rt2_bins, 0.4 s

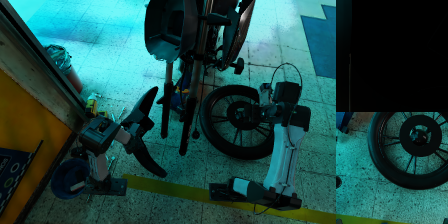R 271 -352 606, 49 -1 -87, 0 -100 1, 92. L 241 207 185, 15 -3 -99, 51 -86 10, 48. Camera -105 -13 1268, 49 3 -87, 5 -100 -1

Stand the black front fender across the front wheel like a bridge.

0 128 128 128 128 128 128 0 130 129 132 124 124 128 245
